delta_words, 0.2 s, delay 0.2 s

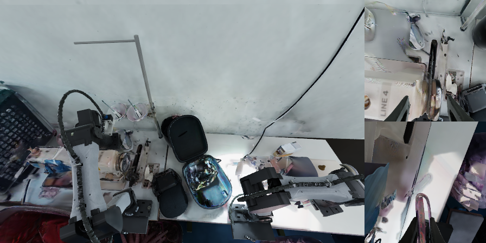R 520 659 133, 24 97 7, 21 2 -98, 16. L -314 558 351, -4 89 46, 100 0 8, 49. Camera 830, -1 76 65, 100 1 0

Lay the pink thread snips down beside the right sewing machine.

R right 91 down 82 near 23 tipaway 1 cw 11 tipright 6 close 6 L right 0 tipaway 0 open 1
